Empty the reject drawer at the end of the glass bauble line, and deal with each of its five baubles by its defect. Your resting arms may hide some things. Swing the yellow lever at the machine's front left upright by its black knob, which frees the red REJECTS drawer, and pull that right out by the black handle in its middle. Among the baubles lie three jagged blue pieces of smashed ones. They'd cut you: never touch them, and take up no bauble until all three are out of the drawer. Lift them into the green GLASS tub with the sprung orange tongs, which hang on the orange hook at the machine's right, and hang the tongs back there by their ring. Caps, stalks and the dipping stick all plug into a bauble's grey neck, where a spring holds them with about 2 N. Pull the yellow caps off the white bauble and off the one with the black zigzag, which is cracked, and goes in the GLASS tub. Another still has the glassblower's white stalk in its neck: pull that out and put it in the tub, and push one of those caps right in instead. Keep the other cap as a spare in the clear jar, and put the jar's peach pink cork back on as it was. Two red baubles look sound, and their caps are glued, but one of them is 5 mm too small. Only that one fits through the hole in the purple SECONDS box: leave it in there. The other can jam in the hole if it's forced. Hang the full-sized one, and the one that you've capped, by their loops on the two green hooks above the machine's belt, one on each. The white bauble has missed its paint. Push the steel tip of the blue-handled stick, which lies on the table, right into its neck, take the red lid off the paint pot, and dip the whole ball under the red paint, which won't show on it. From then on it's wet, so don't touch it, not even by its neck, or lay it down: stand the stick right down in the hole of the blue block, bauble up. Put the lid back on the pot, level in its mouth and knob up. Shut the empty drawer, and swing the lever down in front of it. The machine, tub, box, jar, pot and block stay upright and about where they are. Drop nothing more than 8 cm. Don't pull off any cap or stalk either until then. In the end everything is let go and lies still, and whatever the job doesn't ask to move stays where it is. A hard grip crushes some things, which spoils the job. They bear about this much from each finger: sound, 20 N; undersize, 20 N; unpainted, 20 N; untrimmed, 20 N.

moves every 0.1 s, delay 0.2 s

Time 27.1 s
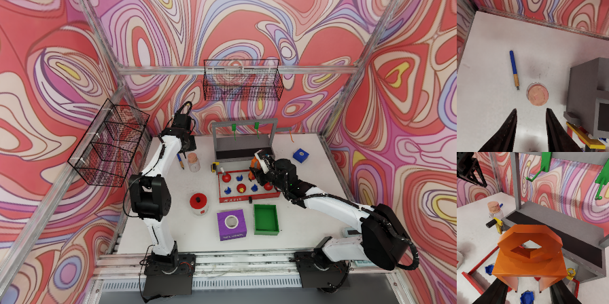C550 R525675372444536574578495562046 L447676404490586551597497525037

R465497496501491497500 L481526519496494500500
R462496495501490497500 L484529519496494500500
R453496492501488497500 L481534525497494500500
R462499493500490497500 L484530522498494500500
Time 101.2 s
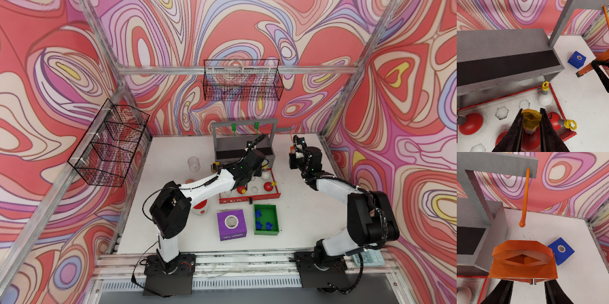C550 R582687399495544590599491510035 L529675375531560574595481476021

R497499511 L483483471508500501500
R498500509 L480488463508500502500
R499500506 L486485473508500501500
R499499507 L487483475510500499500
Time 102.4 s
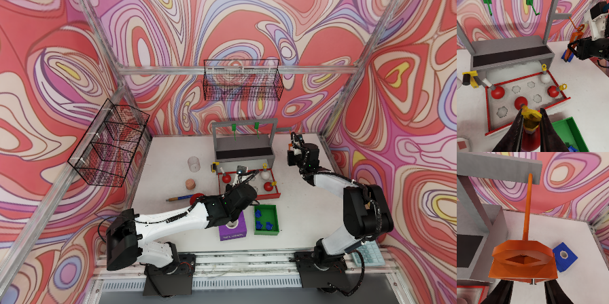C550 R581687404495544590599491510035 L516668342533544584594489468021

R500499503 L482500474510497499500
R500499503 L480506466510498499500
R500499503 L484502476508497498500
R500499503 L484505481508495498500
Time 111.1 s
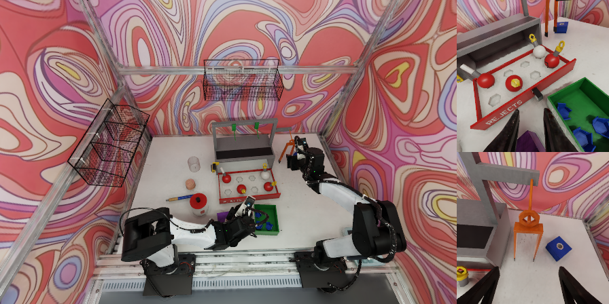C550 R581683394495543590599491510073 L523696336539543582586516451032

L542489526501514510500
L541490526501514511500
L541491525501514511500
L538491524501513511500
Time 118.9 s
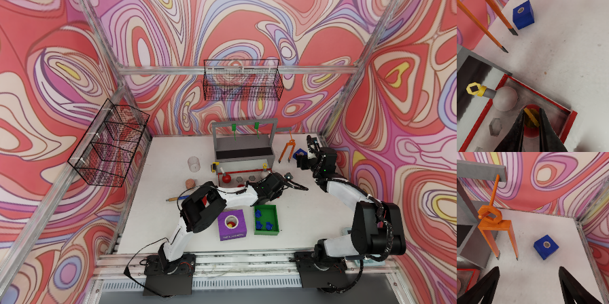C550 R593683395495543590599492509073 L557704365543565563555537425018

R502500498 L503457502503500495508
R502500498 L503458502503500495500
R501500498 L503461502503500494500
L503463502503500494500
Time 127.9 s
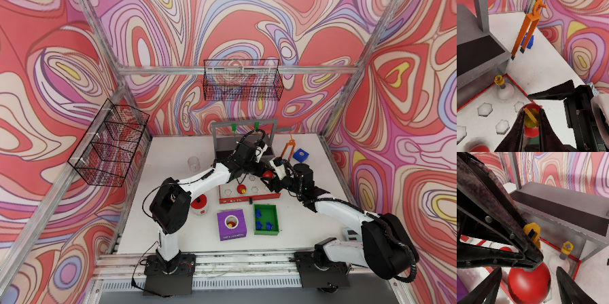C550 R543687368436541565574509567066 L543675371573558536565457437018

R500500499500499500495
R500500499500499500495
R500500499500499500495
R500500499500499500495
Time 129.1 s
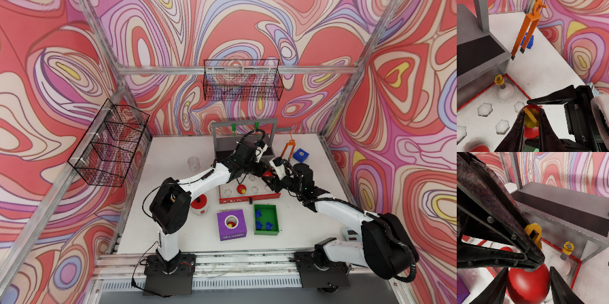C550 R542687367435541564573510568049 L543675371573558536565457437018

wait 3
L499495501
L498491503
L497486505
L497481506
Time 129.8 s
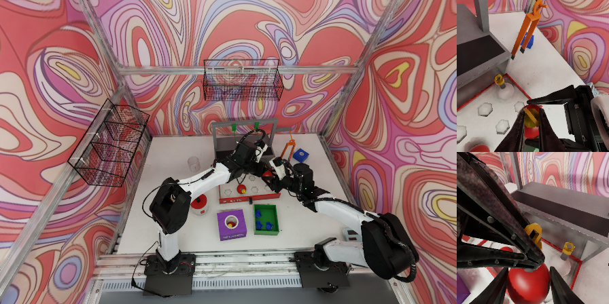C550 R542687367435541564573510568049 L543675371573558536565457437018

R501504500 L496477508
R502507499497501498500 L495473510
R501506500 L496482507
R501503501 L496497501
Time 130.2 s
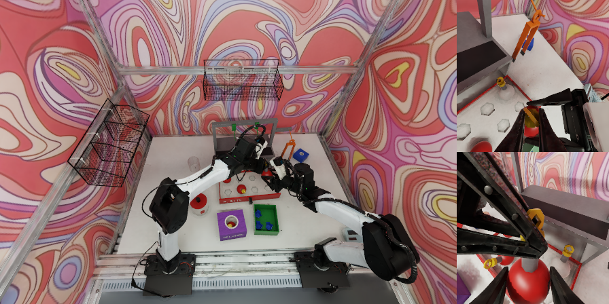C550 R542686367434540564573510568049 L543669372573558537565457437018

R501500502 L496509497498502502500
R501499503 L496510497498502503500
R500499503 L497509498498502502500
R499498502 L497509498498502502500
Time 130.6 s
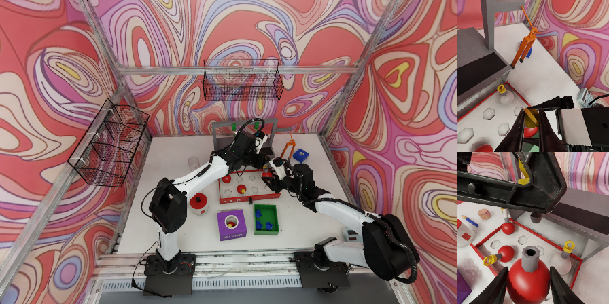C550 R543688367435542564573510568049 L543664374574555538564457437018

R499497502 L497508499
R500496502 L498507499
R500496501 L499507499
R499496501 L499506499
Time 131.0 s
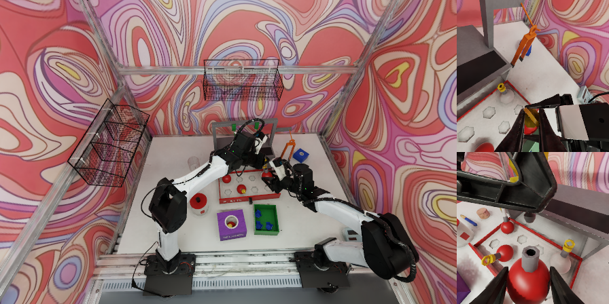C550 R543689367436543564573510567049 L542665374574556536564457436018

R499496501 L499506499
R499496501 L500505500
R500497501 L500503500
R499498500
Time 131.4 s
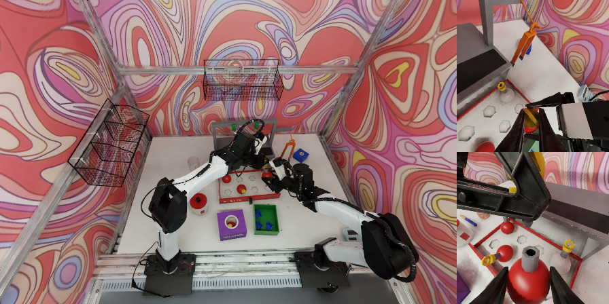C550 R543688367436543564573510567049 L542666373574557535564457436018

R500498500
hold
hold
R500501494498499497500 L487498498500499502500
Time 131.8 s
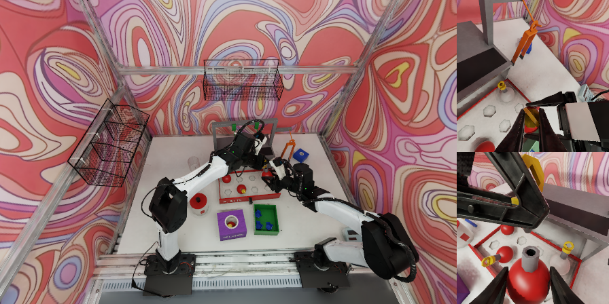C550 R543688367436542564573510567049 L542666373574557535564457436018

R500503488496499494500 L475495495499499504500
R501505481493498491500 L462491493499499507500
R500508475490498489500 L454480490500500506500
R502512472488498487500 L452471487501501506500
R503515476488499488500 L463474486502502504500
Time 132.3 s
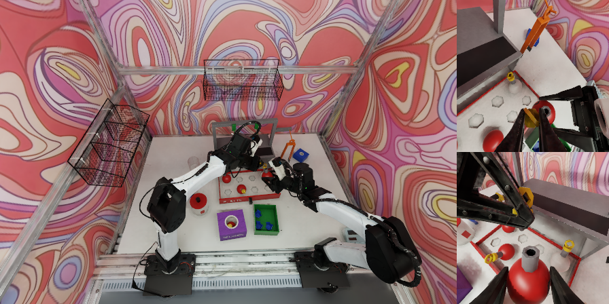C550 R542686365437547562573507568049 L533670374569564534568459440018

R505518475487499487500 L464483488500502506500
R506519474487499487500 L462491490499502507500
R505517471487498486500 L454494493498502509500
R505514475489499488500 L462490493499502506500
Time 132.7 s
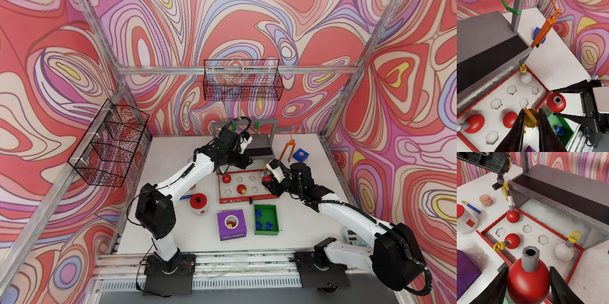C550 R542688359441557557572506569049 L522666372565568534570462440018

R506514474489499488500 L463490495500502506500
R507515473488499487500 L465490497501503507500
R507515470487498485500 L459492501501503508500
R506512475489499488500 L467488501501503506500
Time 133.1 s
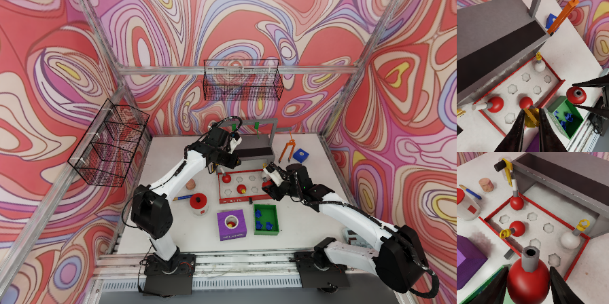C550 R542690353446567551571504570049 L510669373558575531574466442018

R508513474489499487500 L468489503501503506500
R509516472488500486500 L468493504501503507500
R508515469486499485500 L462499507499503508500
R508514475488500487500 L470502505499503507500
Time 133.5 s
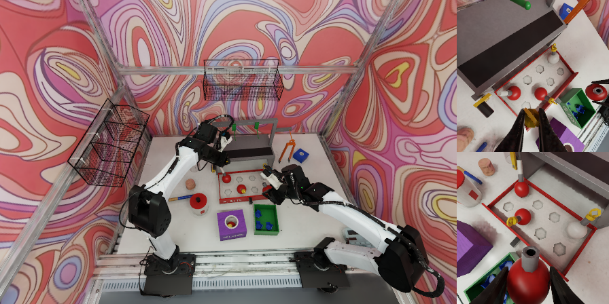C550 R542691347452576544569502572049 L498669376552580531577472442018

R510517475487501486500 L469504505498503508500
R511520472486501485500 L468504505498503509500
R510520469485501484500 L461503509498502510500
R510517473487502487500 L467502507499501508500
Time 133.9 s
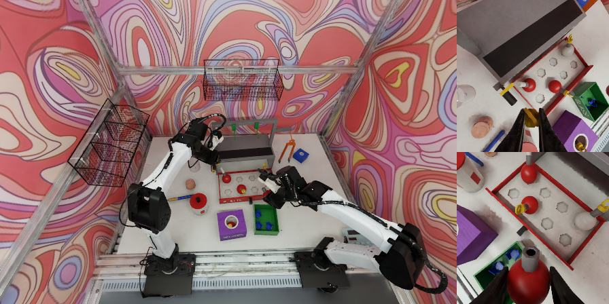C550 R542692342459583537567500574049 L487672379546584528578476443018

R511521477488502488500 L467505507499502509500
R512525480490503489500 L467507508499502510500
R511529480490502489500 L461508513498502512500
R510527482491502490500 L467506510499501510500
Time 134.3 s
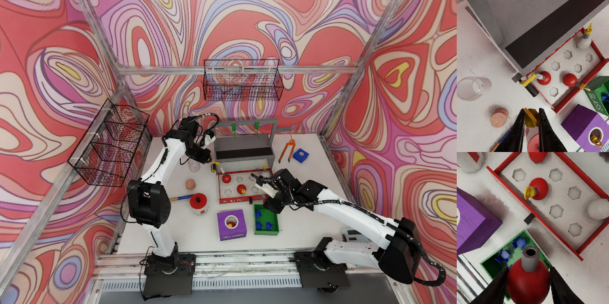C550 R542695335467590529566500575049 L475675383540588526580481443018

R512531484492502491500 L470509512498501510500
R513534486493502493500 L471511514498502510500
R512536487494502494500 L468515521498501511500
R509530490495502495500 L473512516498501509500
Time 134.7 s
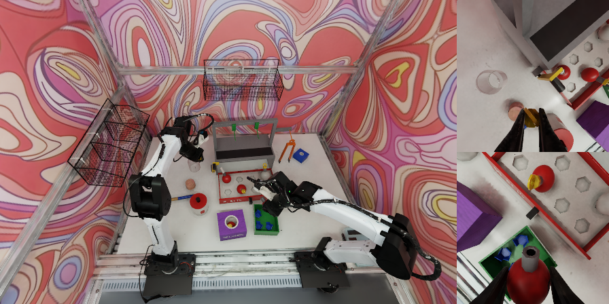C550 R542700333470592526565500576049 L465680388532592524581487443018

R507527492495502496500 L476513515498501509500
R507525493496502496500 L480511516499501509500
R508525491496502496500 L482511518500501508500
R509524490495502496500 L482511516499500508500
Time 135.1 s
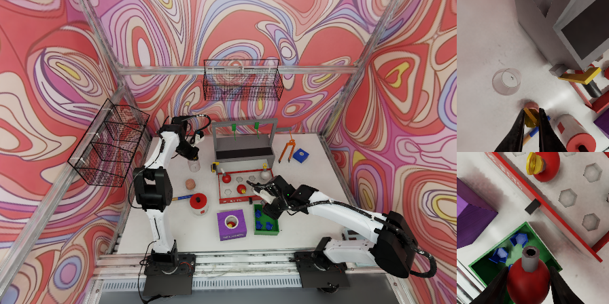C550 R543704333471592525565500576049 L459686394526594522582491443018

R509522491495502496500 L484508513499500507500
R508519491495502496500 L489502509500500505500
R509517490495502495500 L492501505500500504500
R510515489495502495500 L493501504500500503500
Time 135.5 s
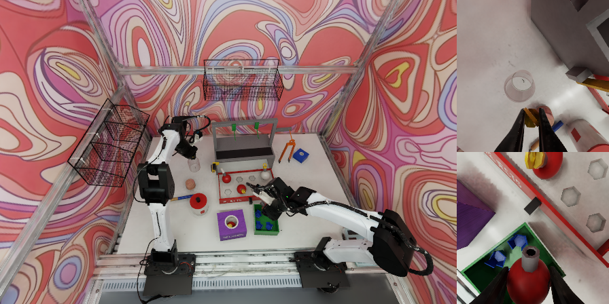C550 R542708333471592526566500576049 L454691400520596521582495443018

R510515489495502495500 L494502505500500503500
R510515488495502495500 L494503506500499503500
R511515488495502495500 L494503507500499503500
R510513490495501496500 L494502507501499503500
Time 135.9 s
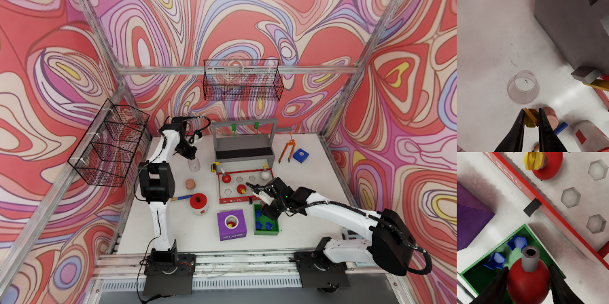C550 R542708333471592526566500575049 L453694400519596520582495443018

R507509493496501497500 L494501508501500503500
R504505496498501498500 L495499506501500503500
R503502497 L496497504
R502501498 L496495502
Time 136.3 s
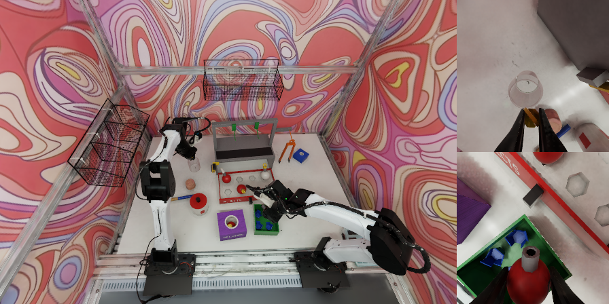C550 R544711331474594523567500574049 L452696402518596519582496443018

L497494502
L497494502
L497494502
L497496501
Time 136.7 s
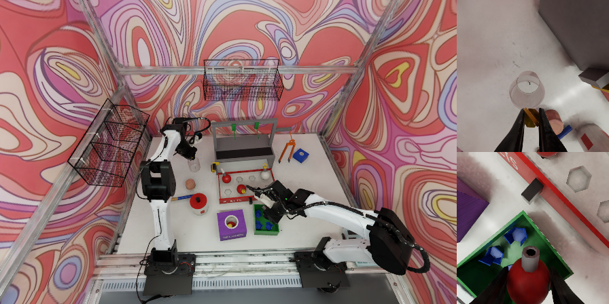C550 R545712331475594522567500574049 L452696402517597519582497442018

L498498499
L499500498
hold
hold
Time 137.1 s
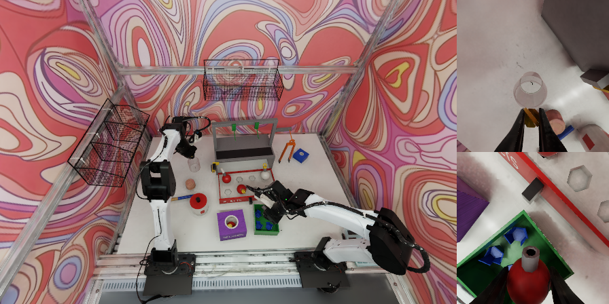C550 R545712331475594522567500574049 L452695403516597520582499443018

hold
hold
hold
L501506503
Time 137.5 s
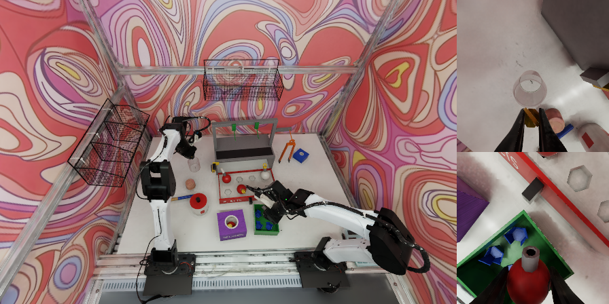C550 R545712331475594522567500574049 L452695403516597520582498443018

L502512506
L502517508
L503518509
L503514508
L503513505
L503513502
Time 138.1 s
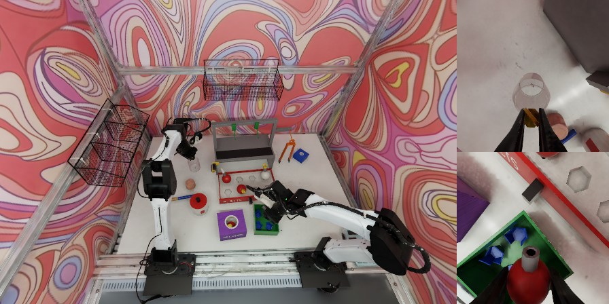C550 R545711331475594523567500574049 L452699405516597520582498443018

L503515501
L503513500
L503513500
L503514499
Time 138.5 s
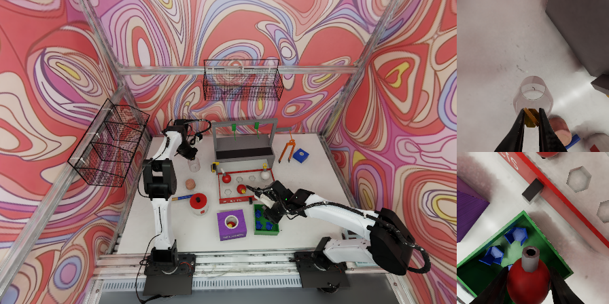C550 R545711331475594523567500574049 L452701405516597520582499443018

L503515499
L503511499
L502508500
L503507500
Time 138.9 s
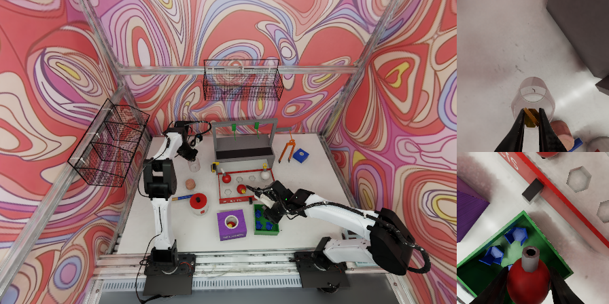C550 R545711331475594523567500574049 L452704405516597520582498443018

L502507499
L503507498
L503507498
L502506498
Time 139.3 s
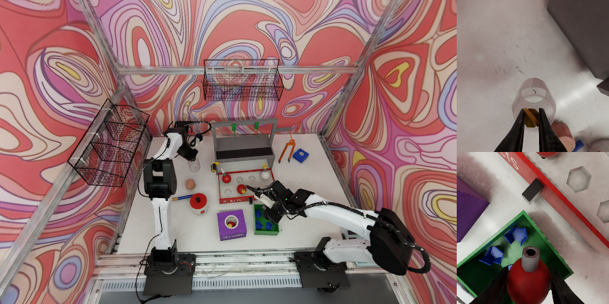C550 R545711331475594523567500574049 L452704406516597521582499443018

L502503499
hold
hold
hold
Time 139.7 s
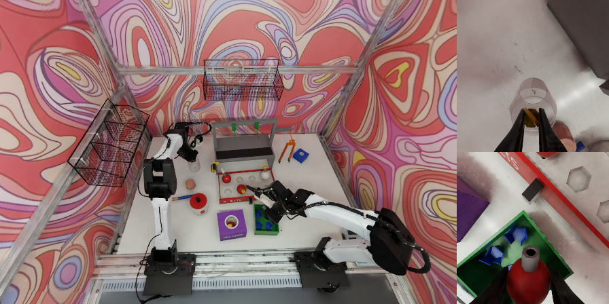C550 R545711331475594523567500574049 L452706405516597520582498443018

hold
hold
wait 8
R500500500500500500514 L500499500500500500514
R500500500500500500510 L500499500500500500506
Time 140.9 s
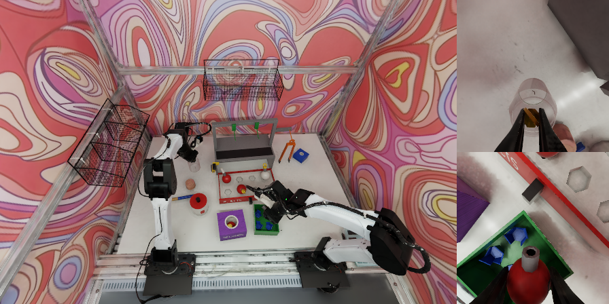C550 R545711331475594523567500574049 L452706405516597520582498443018

R500500500500500500505
hold
hold
hold
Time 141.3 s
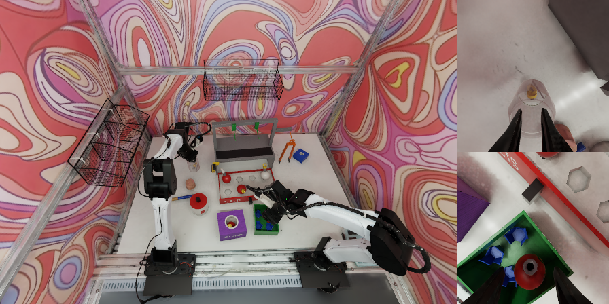C550 R545711331475594523567500574060 L452706406516597520582499443025

hold
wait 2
R500488500 L500489500
R500475500 L499479500
R508457502501502501500 L498465495503500499500
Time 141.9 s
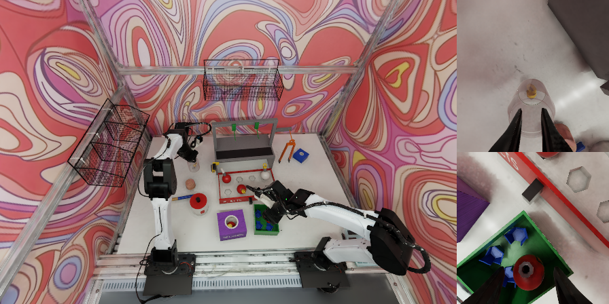C550 R545711331475594523567500574060 L452706405516597520582498443025

R514444505503505503500 L497455489505500497500
R529452505505509504500 L497468476507500495517
R540466504505511504500 L496479467510501493517
R545479502504512503500 L494492464513501492510
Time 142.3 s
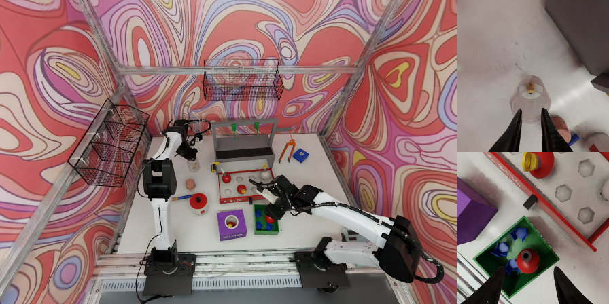C550 R547696333470591529570500571060 L452699402516597520582498443032

R532491500501507501500 L496493486514501493500
R531495499501506501504 L498495494517502493514
R532494500502507502500 L499497494519503492514
R538488502504509504500 L498502480518503491508
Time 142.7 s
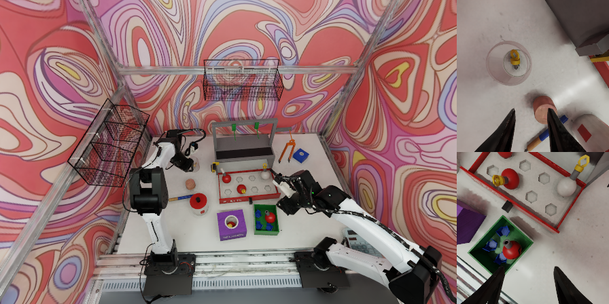C550 R558689335471587540579498562061 L449701388520595522583495445044

R530487501504507505500 L497498481519502491513
R519492499502503504500 L498494490520503492513
R510497498499499503500 L500492496519503493507
R506499498499498503500 L500492499517504494500
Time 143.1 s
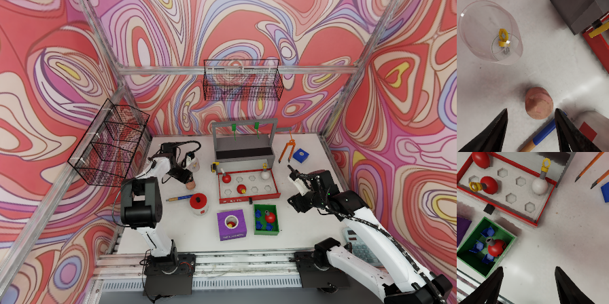C550 R570685337474583549587497550063 L447706377526592530584494445063

R506499498499499503500 L501492500515504495500
R502498498499498503500 L501490504513504496500
R499499498499498502500 L502489504512503496507
R497501498498497502500 L501489504511503497507
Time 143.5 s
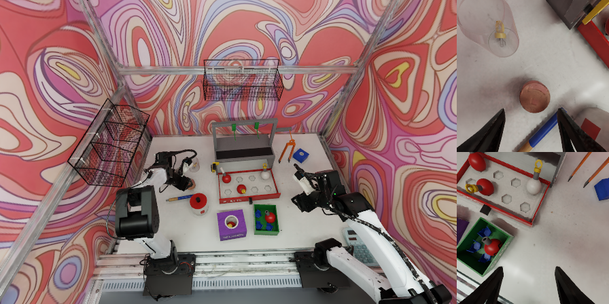C550 R573684337473582551588498548063 L446709372531587538583495445067

R497501498499498501500 L501491500510503497500
R497500498 L501491500510503497500
R498501498 L501492500509503497500
L501491500509503497500
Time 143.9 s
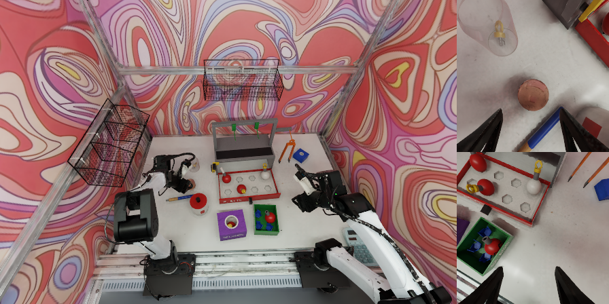C550 R573684337473582551587499549063 L446710370532585541583495444073

L501490503509503497500
L501489504508503498500
L502489506508503498500
L502489506507503499500
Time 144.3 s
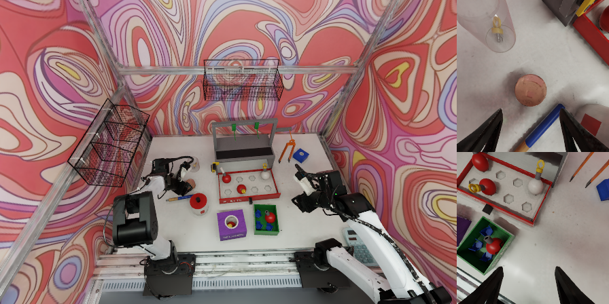C550 R573684337472582550587500550063 L446710369534584542583495444073

L502489505507503499500
L502489505507502499500
L501491504506502499500
L501494503504501499500
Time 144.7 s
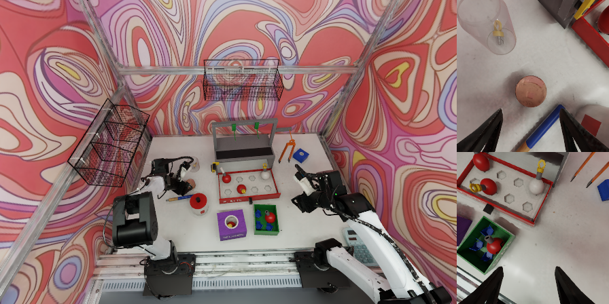C550 R573684336471582550587500550063 L446709369534583545582497443073

L500498502
hold
hold
hold
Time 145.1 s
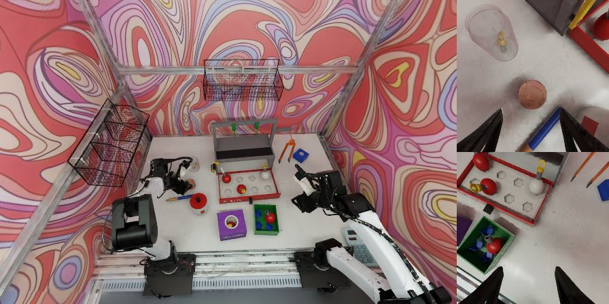C550 R573684336471582550587500550063 L446707370536580548582498442073

hold
L503509504
L506515507
L506516507
L506520507
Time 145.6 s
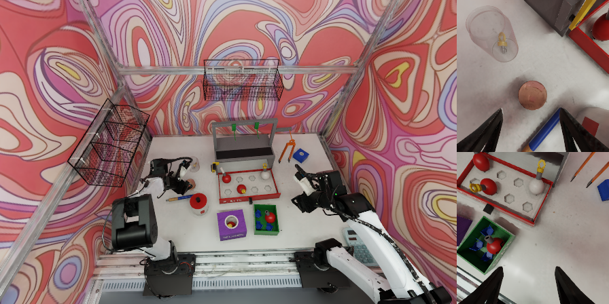C550 R573684336471582550587500550063 L446708371536580549582499442073

L507518508
L508518508
L506516507
L505515506
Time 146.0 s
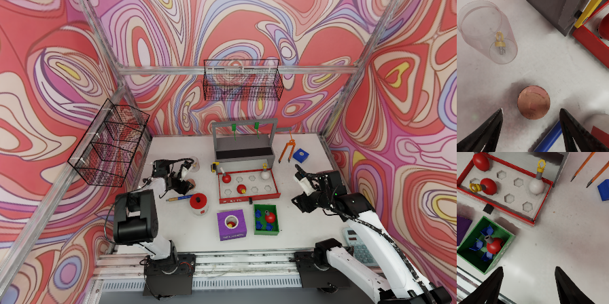C550 R573684336471582550587500550063 L447711373536579549581499442073

L504514505497498501500
L504515505497498501500
L504516505497498502500
L503514505497498502500
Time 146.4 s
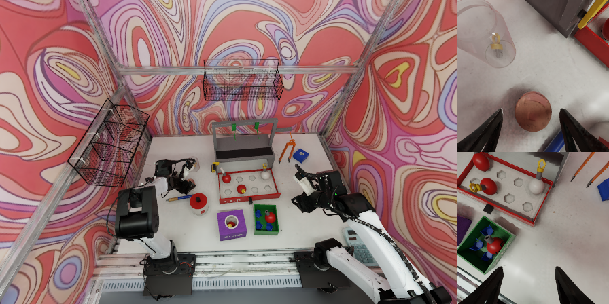C550 R573684336471582550587500550063 L449714374537579548581498441073

L502511504498498502500
L501509503498498502500
L500508502498498502500
L500508501497498502500
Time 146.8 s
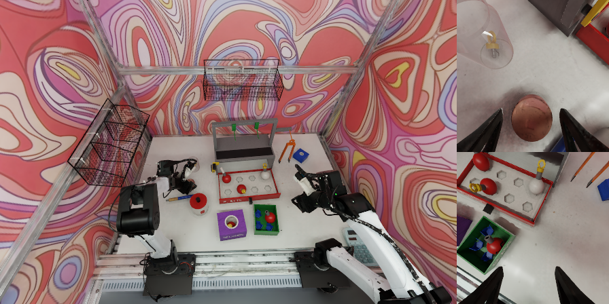C550 R573684336471582550587500550063 L450716375537579548581498441073

L500509500497498501500
L500509500497498501500
L500507500497499501500
L500504501
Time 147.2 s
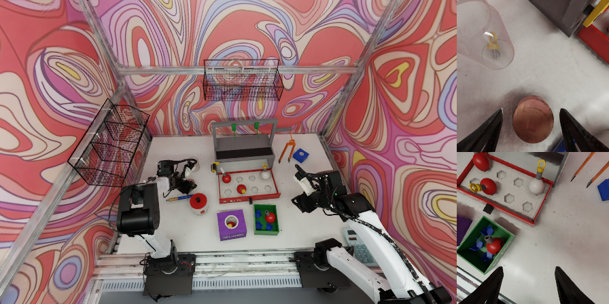C550 R573684336471582550587500550063 L450717376537580548581498442073

hold
L500498502
L500497502
L500497502
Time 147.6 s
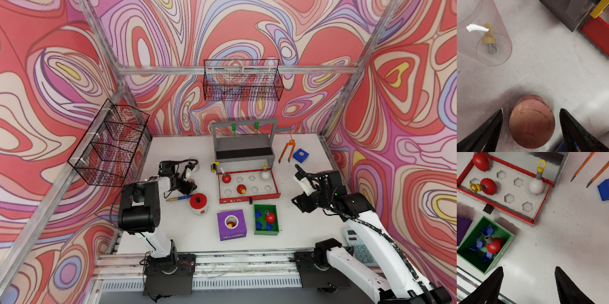C550 R573684336471582550587500550063 L450718375536581547582497442073

hold
hold
hold
hold
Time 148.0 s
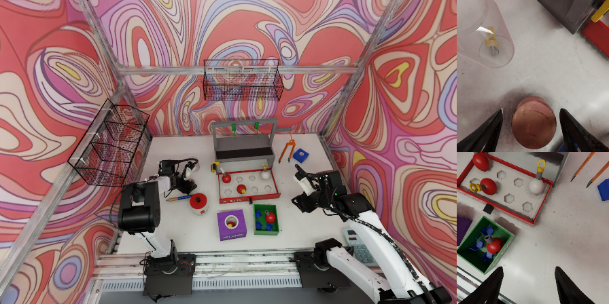C550 R573684336471582550587500550063 L450718376535581547582498442073

hold
hold
hold
L500500500501500500495
